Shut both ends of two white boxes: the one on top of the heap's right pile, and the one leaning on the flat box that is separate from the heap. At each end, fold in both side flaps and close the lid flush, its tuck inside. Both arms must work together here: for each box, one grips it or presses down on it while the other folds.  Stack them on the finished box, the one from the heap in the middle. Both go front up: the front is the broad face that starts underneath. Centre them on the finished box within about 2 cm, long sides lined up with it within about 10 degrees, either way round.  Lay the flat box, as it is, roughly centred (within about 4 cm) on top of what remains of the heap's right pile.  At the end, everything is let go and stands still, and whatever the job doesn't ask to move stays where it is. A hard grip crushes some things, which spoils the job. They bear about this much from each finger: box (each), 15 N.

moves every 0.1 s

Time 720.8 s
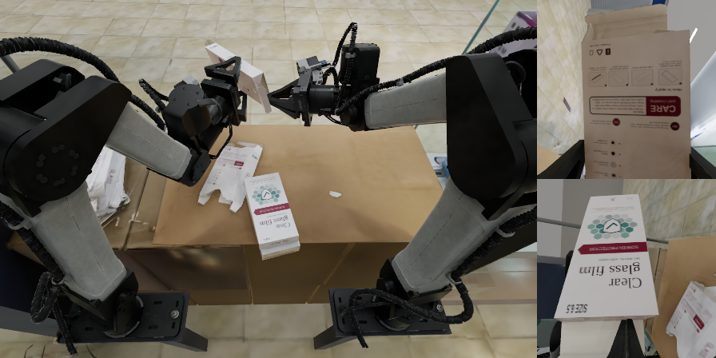C554 R498590367405518525522597513000 L485586381536489593490401492081

R501503500 L504497497
R501503500 L503497498
R501503500 L503497498
R500502500 L503497498
R501502500 L503497498
L503497498
L502497498
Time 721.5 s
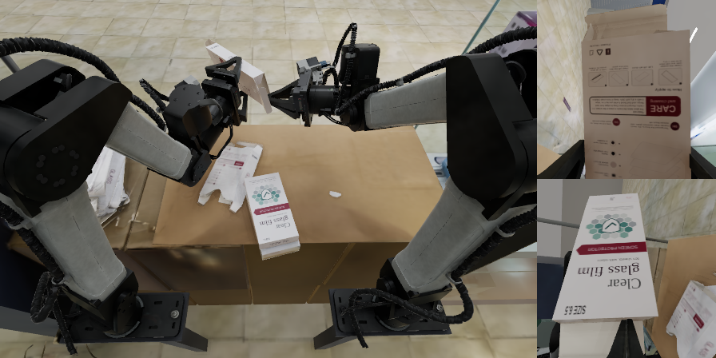C554 R498590367405518525522597512000 L485586380536489592490401492081

L502497498
L502497498
L502497499
L501497499
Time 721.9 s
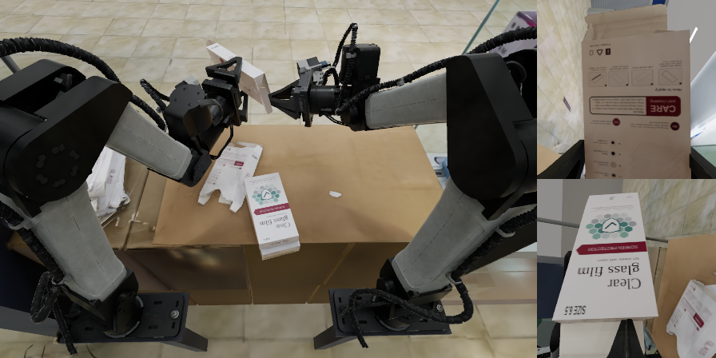C554 R498590367405518525522597512000 L485586380537489592490401492081

L501497499
L501497499
L501497499
L501497499
L501497499
L501497499
L501497499
R500499501501501500500 L496497501501499499500
R501497501 L492497503501498499500
R505495502502502500500 L487498505500497499500
R509493504502504501500 L482498507501495499500
R507490503503503501500 L476498509501494499500
R505488501504503501500 L470500511500492500500
R495485495505500501500 L466503513499491501500
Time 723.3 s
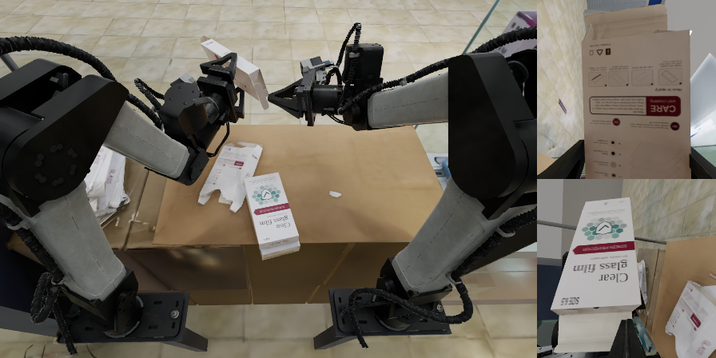C554 R500590368405518526522597511000 L482584381534486593489401489081

R490483491505498501500 L468505512498491501500
R488481489506497501500 L474506510498493501500
R487480488506497501500 L479507508497494501500
R487479488506497501500 L483507507497495501500
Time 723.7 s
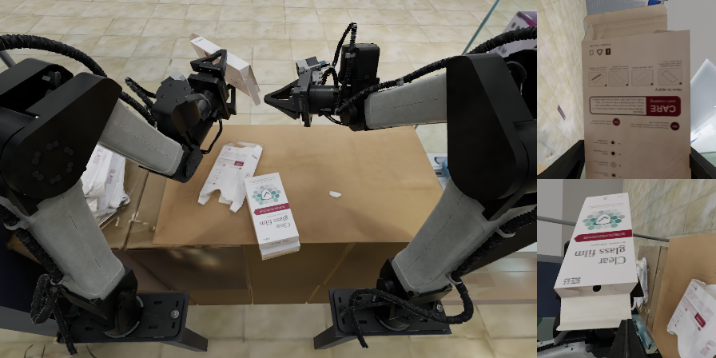C554 R498590367405518524521597512000 L478583383531486594489401489081

R489479489506498501500 L484508506497495501500
R490480490506498501500 L485509506497495502500
R491481490506498501500 L484509507497495502500
R491481490506498501500 L484509507497495502500
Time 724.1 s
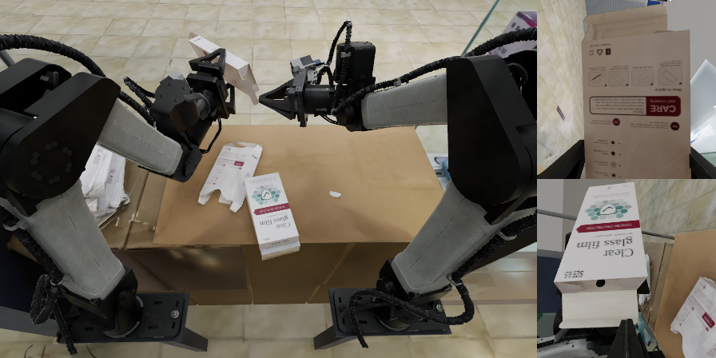C554 R495588364404517521521597514000 L477583383531485594488401488081

R492481491506499501500 L485509507497495502500
R494481492506499501500 L486509506497495502500
R497482494505500501500 L486509506497495502500
R498483495505500501500 L486509506497495502500
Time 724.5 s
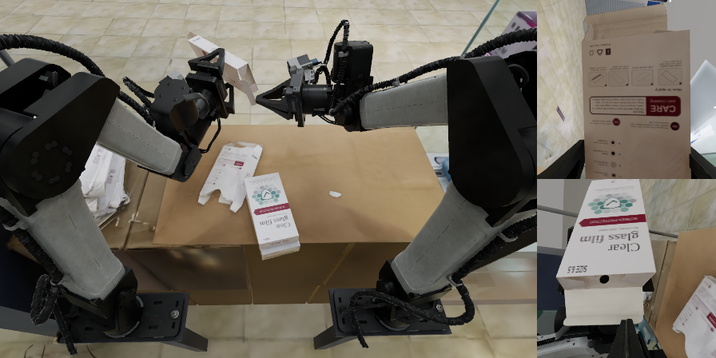C554 R493587363404517520520597515000 L477583383530485594488401488081

R498484495505500501500 L487509506497495502500
R498484495505500501500 L488509505497496502500
R498486496504500501500 L492509504497497502500
R499492498 L495509503497498502500
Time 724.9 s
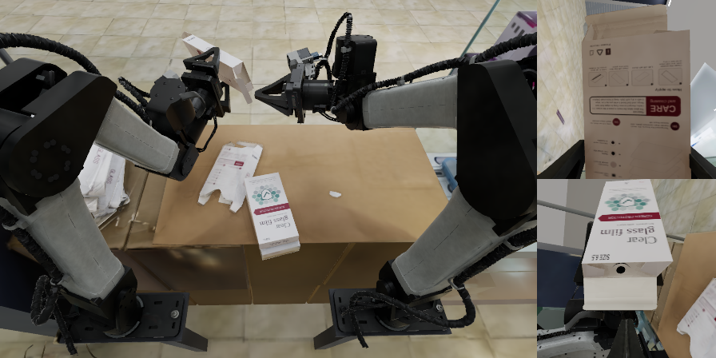C554 R493583362403515520519596519000 L474583384528485595489401488081

L498509502497499502500
R500502502 L499508501497499501500
R500502501 L499507501
L499505501
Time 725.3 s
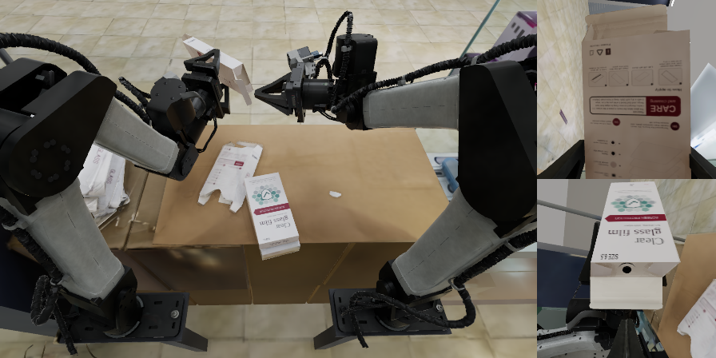C554 R493583362403515520519596519000 L474584384528487595490401490081

L499504501
L499503501
L499502500
hold
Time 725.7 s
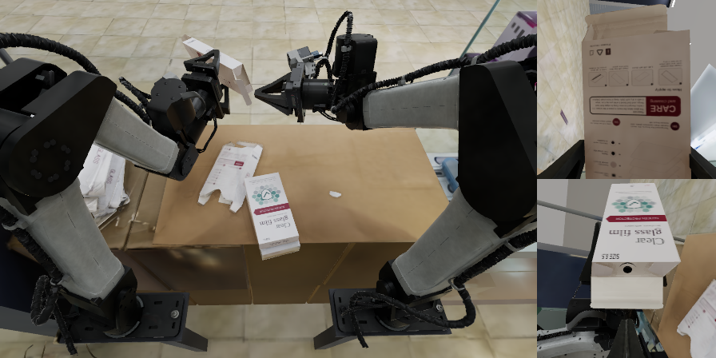C554 R493583362403515521519596519000 L474584385527488595490401490081

hold
L500502500
hold
hold
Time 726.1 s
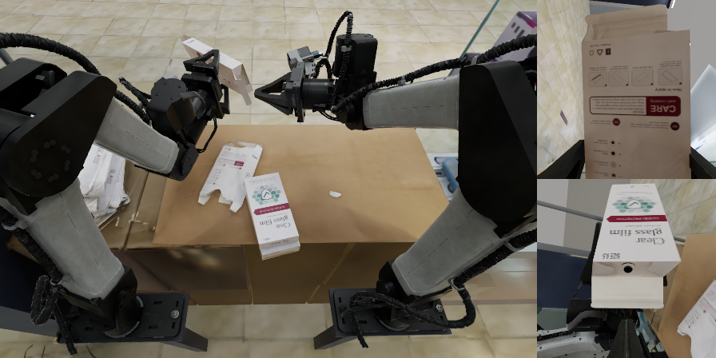C554 R493583362403515521519596519000 L473584385527488596490401490081

R500502500 L501502500
R500502500
R500502500
R493501494500498500500
R487500489500496500500
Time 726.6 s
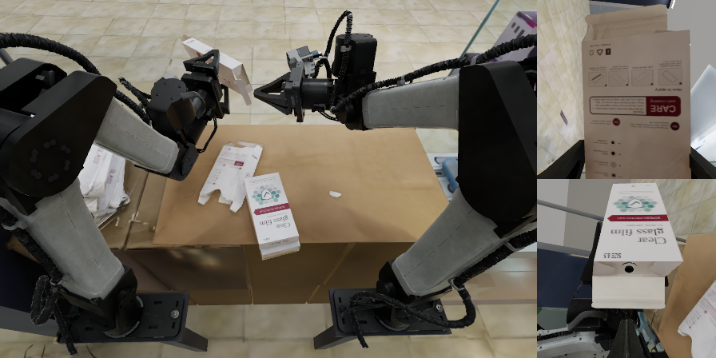C554 R493583362403515521519596520000 L473584385527488596490401490081

R483499486501495500500 L500502500
R486498488501496500500
R495498495 L504502499500501501500
R503498500 L507502498
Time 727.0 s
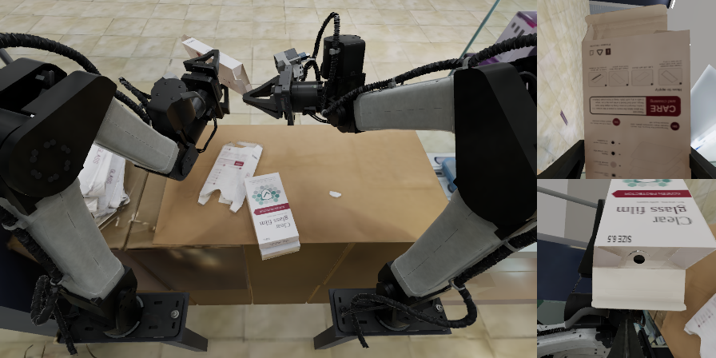C554 R487583358402515515518596521000 L473584385527488596490401490081

R506498503500502500500 L509501497500502500500
R506498503 L510501497500503500500
R506498503 L512502496500503500500
R506498503 L511501497500503500500
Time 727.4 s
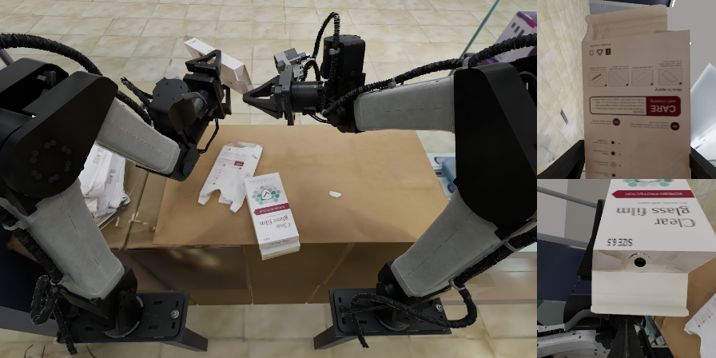C554 R487583358402515515518596521000 L475584384528488595490401490081

R507498504 L511501497
R507499504500502500500 L509501497
R507498503 L508502498
R506499503 L506501498
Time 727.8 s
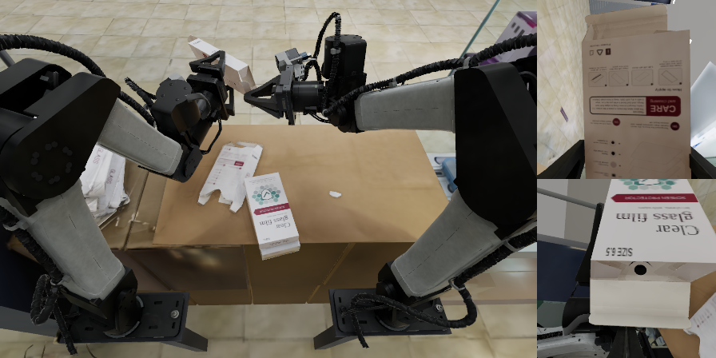C554 R488583358402515516518596521000 L477584383529488595490401490081

R506499502 L504501499
R506498502 L503501499
R505499502 L503501499
R504498501 L503501499
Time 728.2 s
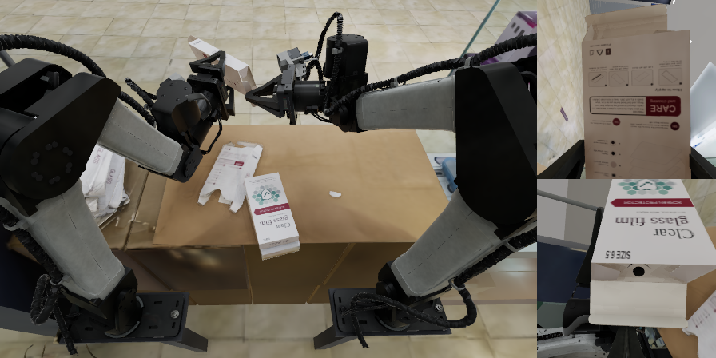C554 R489583359403515517518596521000 L477585383529488595490401490081

R502499500 L503501499
R501499499 L503501499
L502501500
R501498499
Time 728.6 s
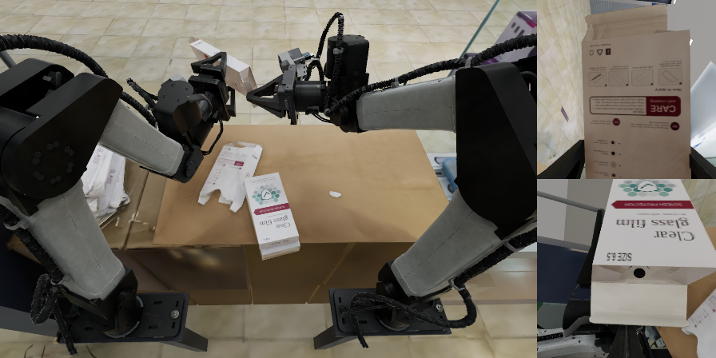C554 R489583359403515517518596521000 L477585383529488595490401491081

R501498499
L500498499
L500497499
L500497499
L500497499
L500498499
L500497499
R504501503500501500500 L500497500
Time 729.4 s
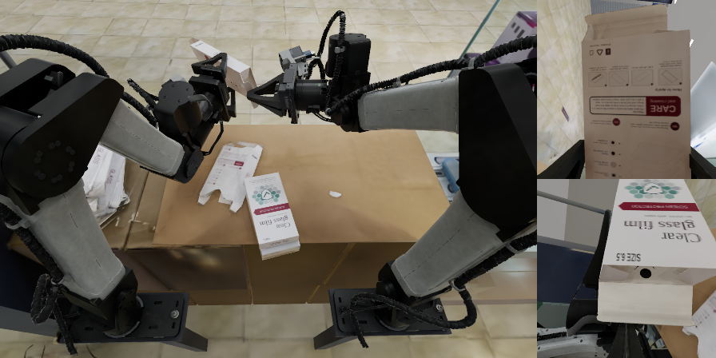C554 R489582359403515517518596521000 L477586383529489595490401491081

R509502507500503500500 L500497500
R511502508500504500500 L501498499501501500500
R511502509500504500500 L503497499
R510502508500504500500 L505498498501502500500
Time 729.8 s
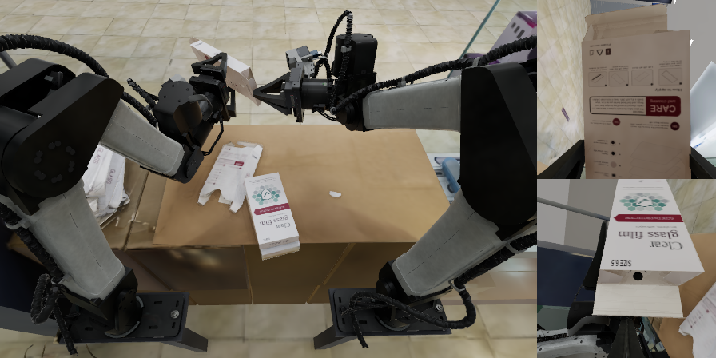C554 R492582361403515520519596520000 L477585383529488595490401491081

R509501508500503500500 L506498497
R509501508500503500500 L508498497501503500500
R509501508500504500500 L509498496500503500500
R509501508500503500500 L510498496500504500500
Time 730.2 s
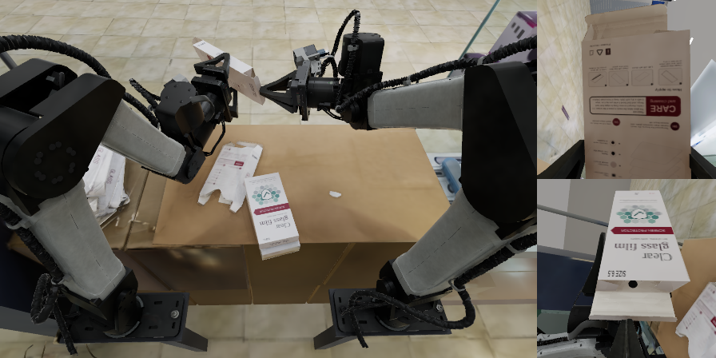C554 R496582363404515523519596520000 L479585383530488595490401491081

R510501508500504500500 L511499496500504500500
R510501508500504500500 L512498495500504500500
R509501507500503500500 L512499495500504500500
R508501506500503500500 L512499495500504500500
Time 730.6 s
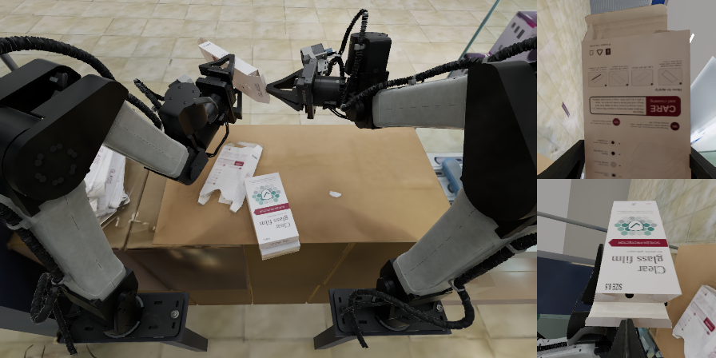C554 R499582365405515527520596519000 L482585382533488594490401491081

R507501506 L512499495500504500500
R505501505 L512499495500504500500
R504501504500502500500 L512499494500504500500
R502501502 L510499495500504499500
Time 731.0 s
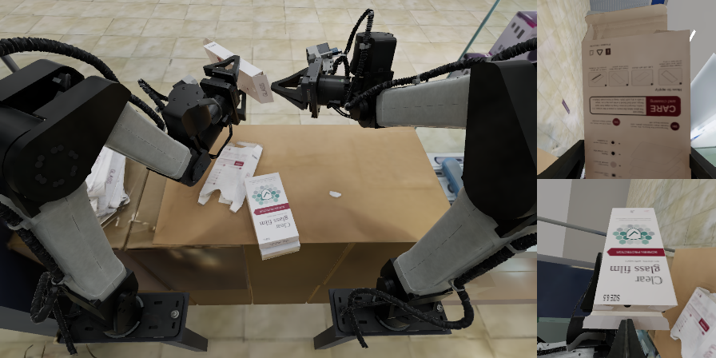C554 R502582367406515529521596519000 L485585381535488593490401491081

R500501501 L511498495500504499500
R499501501 L512499495500504499500
R498501501 L511498495500504499500
R498501500 L509498496500503499500
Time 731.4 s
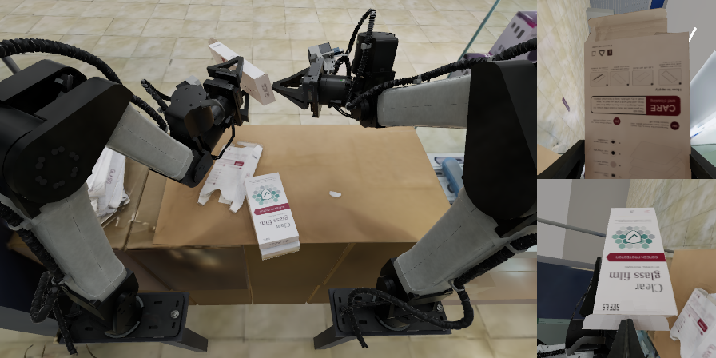C554 R502582367406515530521596518000 L486585380537488592490401491081

R498501500 L506499497
L504499498
L503498498
L503499498
L503499498
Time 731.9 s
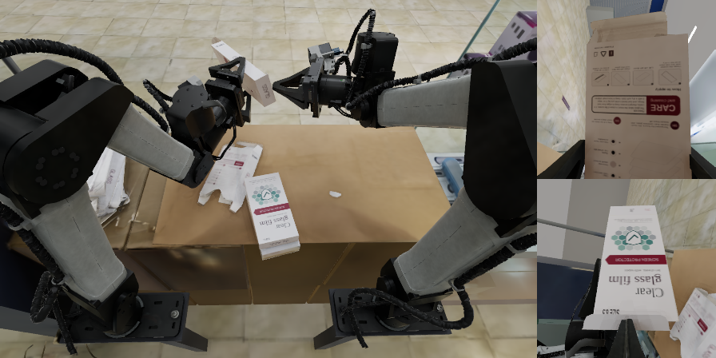C554 R502582368406515530521596518000 L487585379537488592490401491080

L502499499
hold
hold
hold
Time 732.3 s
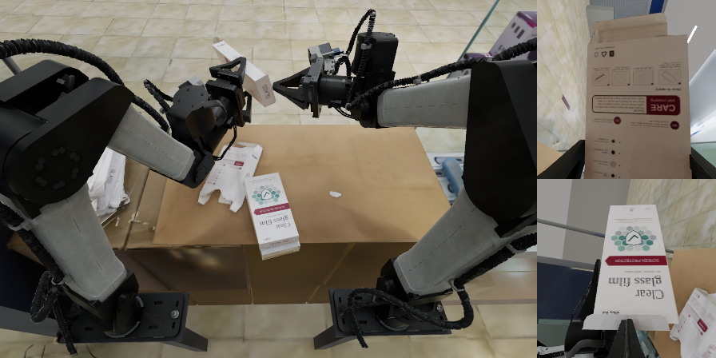C554 R502582368406515530521596518000 L488585379538488592490401492080

R497500499 L492499503500499499500
R494501498500498500500 L484499507500497500500
R488500494500496500500 L482499508500496500500
R485500491500495500500 L482499508500495500500
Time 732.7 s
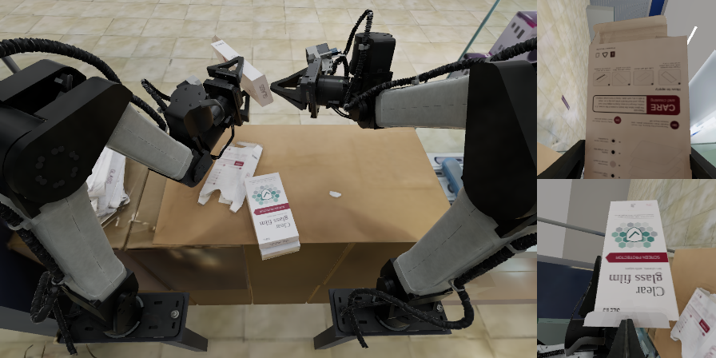C554 R500582367405515529521596519000 L486585380537488592489401492080

R485500491500495500500 L485499506500496500500
R490500494500496500500 L493499503
R494500496 L498499501500499500500
R498500499 L501499499500500500500
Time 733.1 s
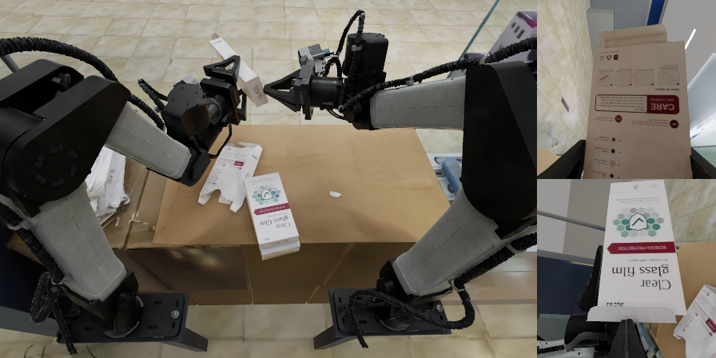C554 R498582365405515526520596519000 L485585381536488593489401492080

L503499498
R500500500 L504499498500501500500
R501500501500500500500 L506499497
L505499497
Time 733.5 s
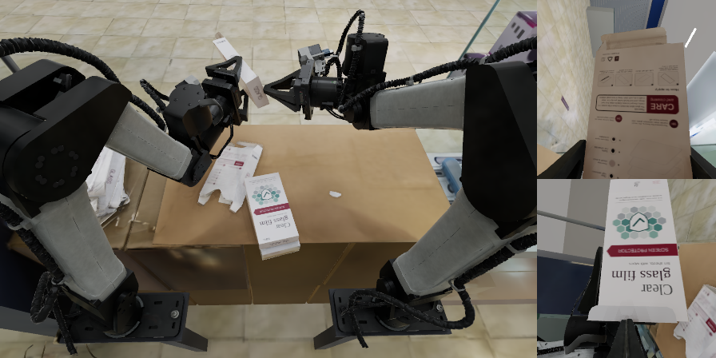C554 R497582365405515526520596519000 L486585380537488592489401492080

L503499498
L502499499
L502499499
L502499499
L502499499
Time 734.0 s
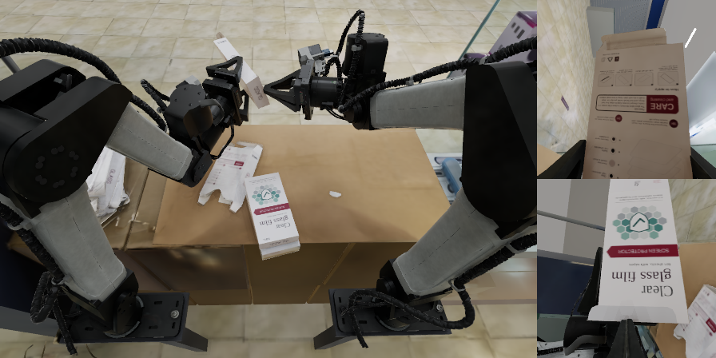C554 R497582365405515526520596519000 L486585380537488592489401492080

L502499499
hold
hold
hold
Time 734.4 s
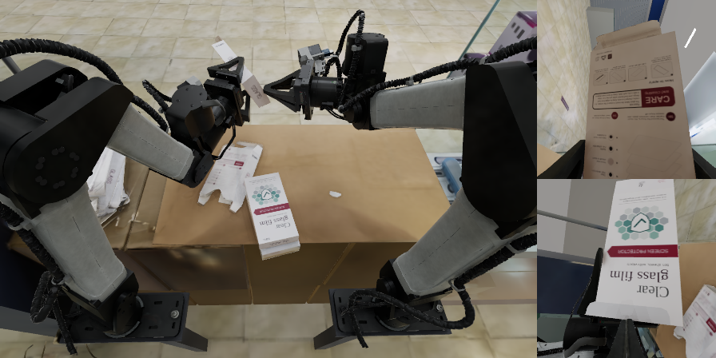C554 R497582365405515526520596519000 L487585380537488592489401492079

L499499500501501501508
L495499502
L496499502
L497499501
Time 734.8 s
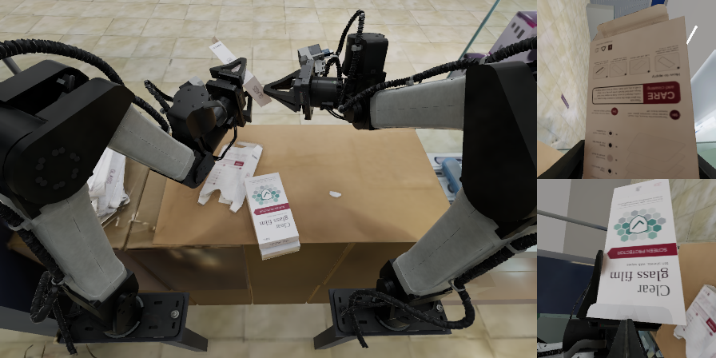C554 R497582365405515526520596519000 L488585379538488592489401492078

L497499501501500501508
L497499501
L497499501
L497499501
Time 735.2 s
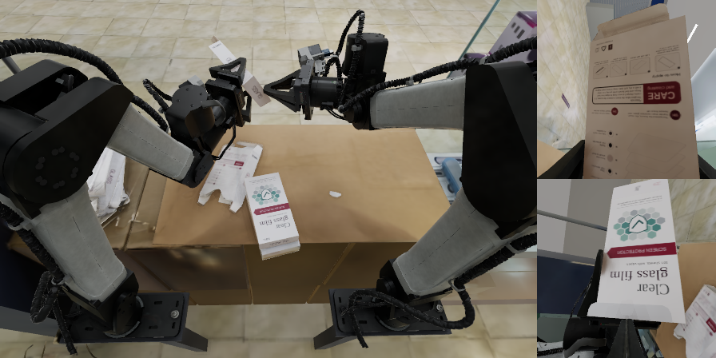C554 R497582365405515526520596519000 L488585379539488591489401492078

L498499501
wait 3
R511498495500503500500
R522495489501505500500
R532493486502508500500
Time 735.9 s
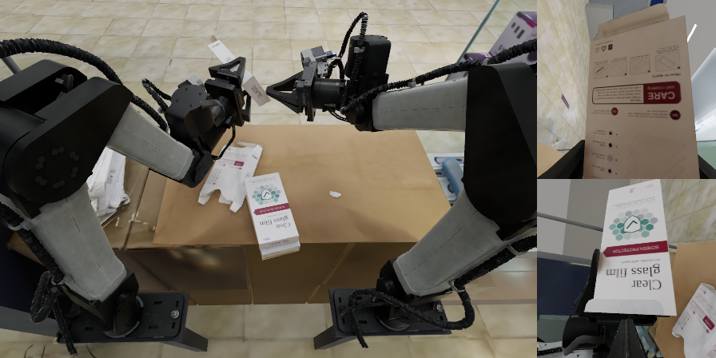C554 R499583365405515527520596518000 L487585379539488591490401491078

R538488486504510500500
R528485503502506503527 L502501501498503503500
R517487519497502505527 L505502502496507506500
R507492519496499505518 L506502502496507506500
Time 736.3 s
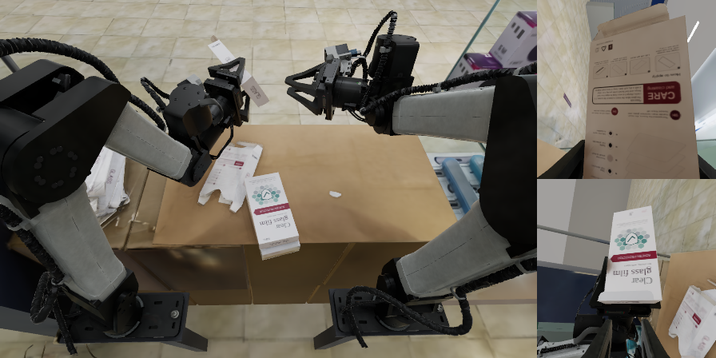C554 R509580367408513536520596517026 L487586380541490591492401492078

R503491528495497507528 L509501502495509507500
R502490531495497508527 L512499502495512508500
R502490527497497507515 L511499501495510507500
R498492528496497507528 L510499500494511507500
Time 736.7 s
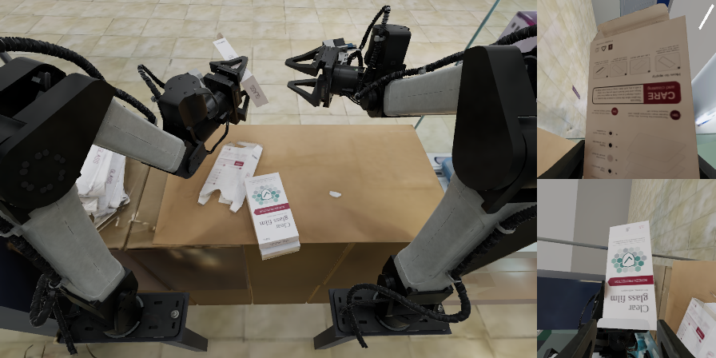C554 R509581377407511534515598510060 L488586380548495587497400496078

R495493530495496508528 L511501497493513508500
R495493525497497507515 L509501498494511507500
R490498523496497507514 L508500497494512507500
R486498518496496507514 L509501495494512506500
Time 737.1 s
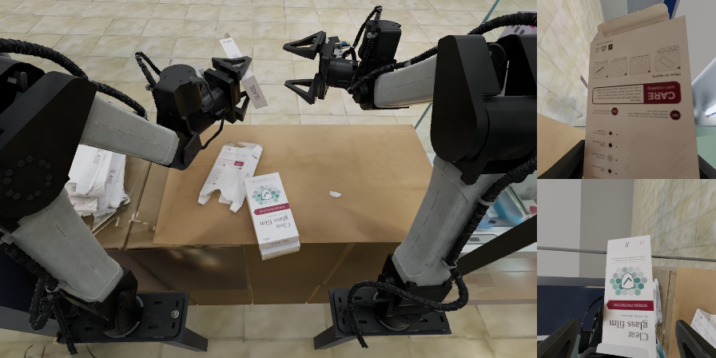C554 R508582387406507533509599505090 L489586380557502582503400500078

R485497521497496507508 L508500494494512506500
R487496513498497505500 L507499495495509504500
R487496507498497505500 L506498497496506503500
R487495506499497504500 L506498498497504502500
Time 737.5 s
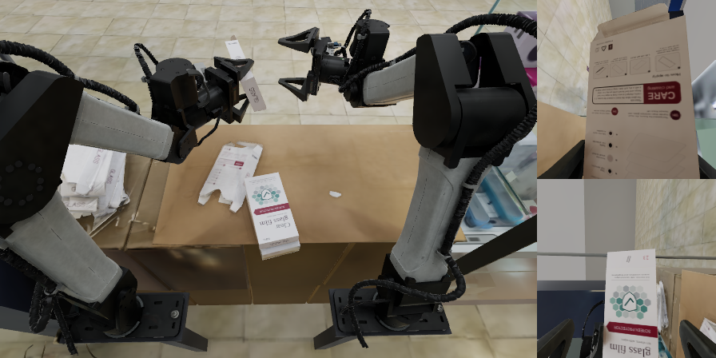C554 R505583392405504531505600501093 L490587379562507578506400503078

R486496507500497504500 L504497499498502501500
R487498506499498504500 L503495500
R489498505499498504500 L503493500
R490497505500499503500 L503494500
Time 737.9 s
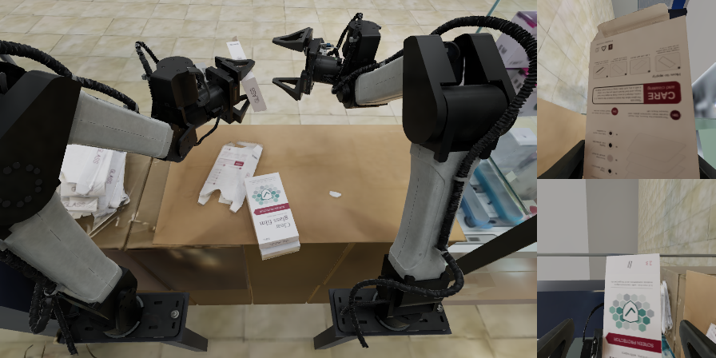C554 R502584394404502529502600499093 L491586379563508577507400504078

R490497506500499503500 L502496500
R490497505
R492498505 L501502500
R494497504 L501501500
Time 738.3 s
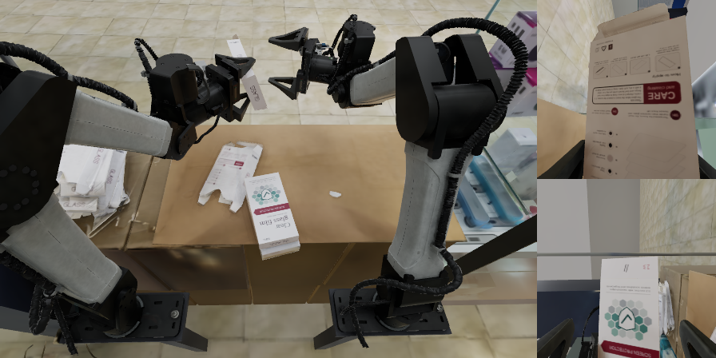C554 R500585395404501527501600498093 L491586379563508577507400505078

R496496503
R497496502
R497496502
R498497502
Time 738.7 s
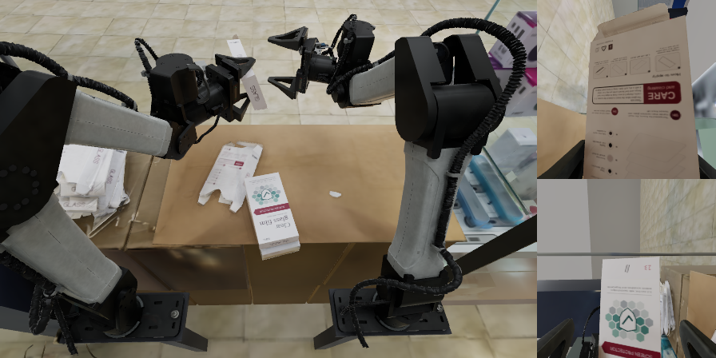C554 R500585395404501527500600498093 L491586379563508577507400505078

R498497501
R499498501
hold
hold
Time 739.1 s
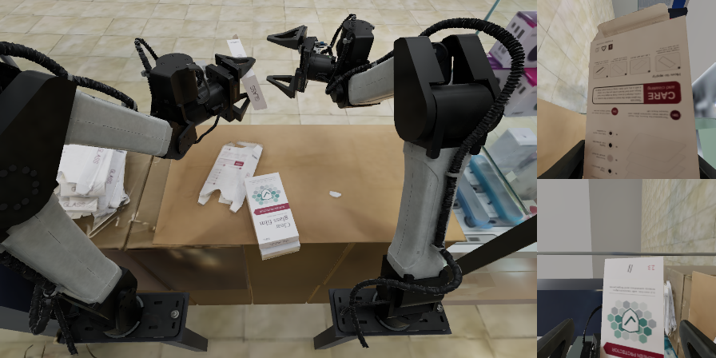C554 R499584395404500527500600499093 L491586379563508577507400505078

hold
hold
hold
hold
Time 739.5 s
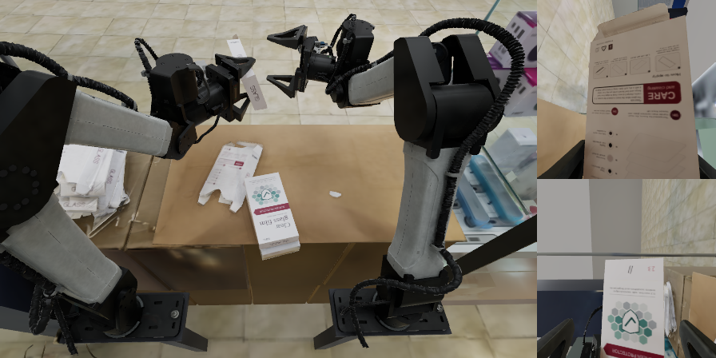C554 R499584395404500528500600499093 L491586379563508577507400505078

hold
R498502499499499500500
R496504499
R491504497499498500500
R488502495499497500500
R487500493500497500500
